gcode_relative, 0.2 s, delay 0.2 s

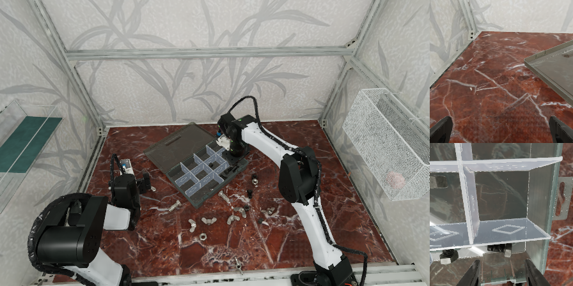R 447 -71 64, 18 -1 -98, 62 -78 12, 43. L 384 342 81, 90 27 -35, 27 -96 -7, 93. Camera -120 36 816, 67 -3 -74, -5 -100 0

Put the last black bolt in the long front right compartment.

T1 G91 G1 X-19.8 Y-10.4 Z1.3 A0.6 B2.3 C-6.3 S42.4
